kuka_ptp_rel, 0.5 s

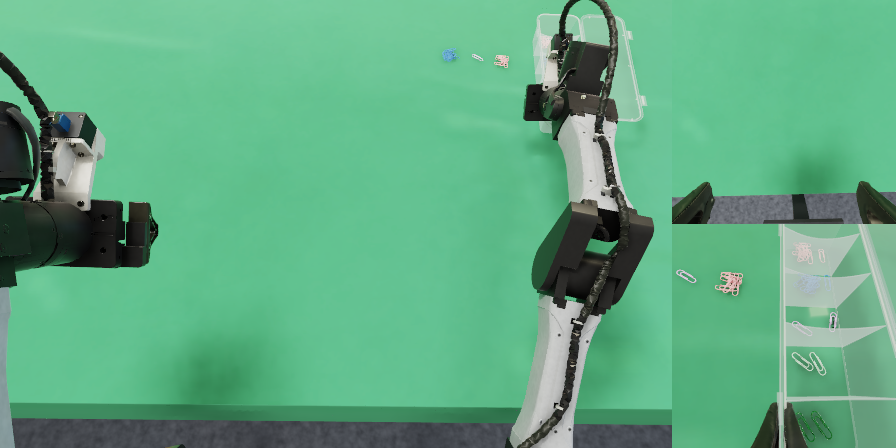R joints -13 157 145 -31 1 -11, 675 -387 62, 71 -18 -68, -11 -98 15, 5. L joints 12 76 98 -84 6 12, 272 269 301, 46 -1 -89, -2 -100 0, 93. Camera 49 13 779, 44 0 -90, 1 -100 0

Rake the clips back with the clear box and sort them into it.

R: PTP_REL {A1 -0.01, A2 -0.06, A3 0.02, A4 -0.20, A5 -0.10, A6 -0.23}
R: GRIP(0.0)
